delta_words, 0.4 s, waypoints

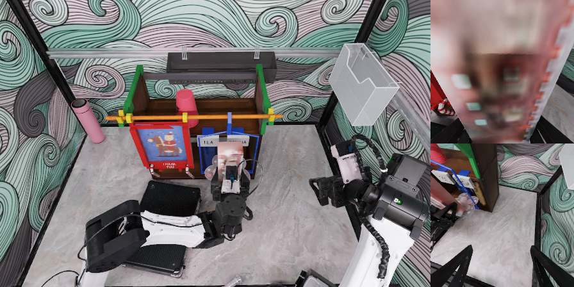R 292 557 355, -21 63 74, 96 0 27, 93. L 37 653 446, 0 2 100, 100 1 0, 71. Camera 880, -1 76 65, 100 1 0

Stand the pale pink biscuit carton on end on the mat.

R right 0 tipaway 0 open 1 L right 1 down 2 away 2 tipaway 0 close 5
